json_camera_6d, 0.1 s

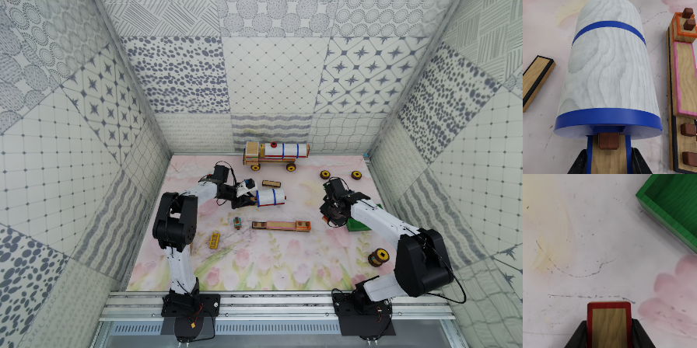R 290 175 902, 6 33 94, 70 66 -27, 31. L -44 116 951, 80 29 53, 14 76 -63, 31. Camera 894, 0 -63 -78
{"right": {"position": [0.290, 0.175, 0.902], "rotation": [0.715, -0.673, 0.190, 0.697, 0.663, -0.273], "gripper": 0.031}, "left": {"position": [-0.044, 0.116, 0.951], "rotation": [0.584, -0.578, -0.570, 0.140, 0.763, -0.631], "gripper": 0.031}}

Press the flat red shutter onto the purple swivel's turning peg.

{"right": {"position": [0.267, 0.161, 0.908], "rotation": [0.801, -0.483, 0.353, 0.588, 0.745, -0.314], "gripper": 0.000}, "left": {"position": [-0.044, 0.116, 0.951], "rotation": [0.584, -0.579, -0.569, 0.140, 0.763, -0.632], "gripper": 0.000}}
